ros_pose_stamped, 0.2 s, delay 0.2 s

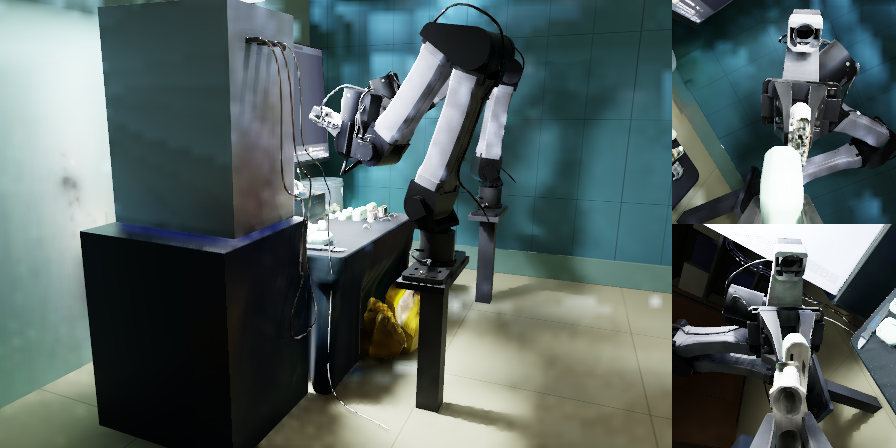R 234 7 246, -9 99 -12, 49 -6 -87, 15. L 222 89 228, 19 -98 7, -43 -2 90, 20. Camera -209 1203 270, 40 -89 -21, -91 -41 0
right_pose: {position: {x: 0.2342, y: 0.0071, z: 0.2465}, orientation: {x: -0.715, y: -0.219, z: -0.134, w: 0.650}}
right_gripper: {position: 0.0154}
left_pose: {position: {x: 0.2224, y: 0.0890, z: 0.2276}, orientation: {x: 0.676, y: -0.083, z: 0.229, w: 0.696}}
left_gripper: {position: 0.0202}

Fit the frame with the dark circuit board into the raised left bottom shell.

right_pose: {position: {x: 0.2361, y: 0.0097, z: 0.2443}, orientation: {x: -0.719, y: -0.211, z: -0.125, w: 0.651}}
right_gripper: {position: 0.0110}
left_pose: {position: {x: 0.2221, y: 0.0899, z: 0.2368}, orientation: {x: 0.666, y: -0.094, z: 0.247, w: 0.698}}
left_gripper: {position: 0.0092}
